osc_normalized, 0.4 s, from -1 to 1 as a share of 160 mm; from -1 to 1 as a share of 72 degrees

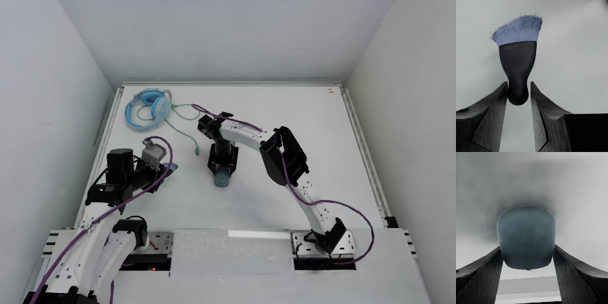R 263 35 19, -12 -1 -99, -13 -99 3, 56. L 205 255 110, 62 -35 -70, -50 -86 -2, 25. Camera -110 13 856, 49 0 -87, 0 -100 0

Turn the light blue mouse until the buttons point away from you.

[-0.020, -0.010, 0.086, -0.002, -0.073, 0.225, 0.65, -0.003, -0.003, 0.006, 0.000, 0.001, -0.004, 1.00]
